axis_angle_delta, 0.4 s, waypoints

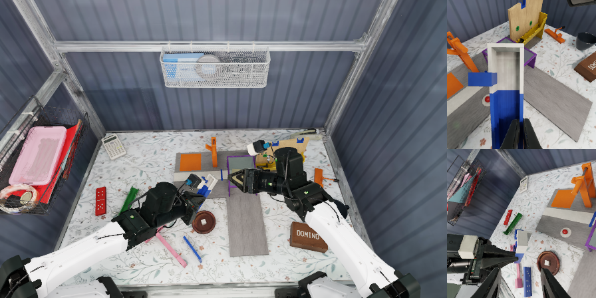R 288 -85 294, 44 80 -41, 47 -60 -65, 40. L 263 27 206, 57 -64 -52, -74 -67 1, 3. Camera -113 -45 925, 63 0 -78, -2 -100 -1

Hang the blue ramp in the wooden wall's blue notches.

right position: 0.0 0.0 0.0; rotation: 0.42 -0.88 0.21 0.1; gripper: 4.0
left position: 1.2 -2.3 2.0; rotation: -0.87 -0.44 -0.24 5.3; gripper: 0.0
